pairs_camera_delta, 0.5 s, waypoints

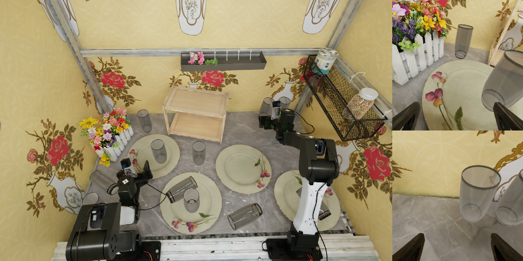R 387 -75 1069, -12 -44 89, 99 -10 8, 83. L -269 158 890, -11 -61 79, 98 -21 -2, 91. Camera 887, -1 -64 -77

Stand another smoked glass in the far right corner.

R: position x=-148 y=+85 z=-98 rotation rx=-0.5 ry=-25.0 rz=-29.6 grip=+1 | L: position x=+0 y=+0 z=+0
